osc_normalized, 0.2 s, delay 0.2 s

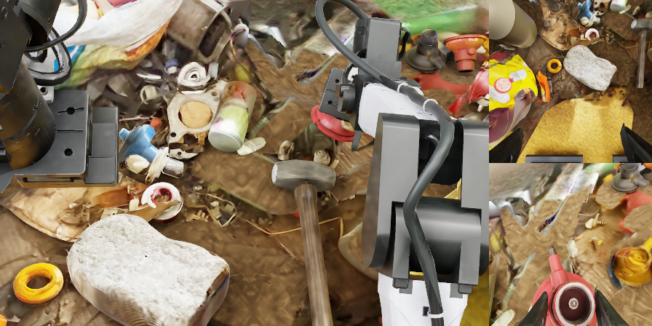R 648 -259 131, 79 -11 -60, -26 -95 -16, 43. L 276 113 348, 48 -1 -88, 0 -100 1, 92. Camera -125 -2 735, 72 -10 -69, -7 -100 6

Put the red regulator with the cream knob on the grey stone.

[-0.105, 0.147, 0.007, -0.048, -0.019, 0.100, 1.00, 0.000, 0.000, 0.000, 0.000, 0.000, 0.000, -1.00]
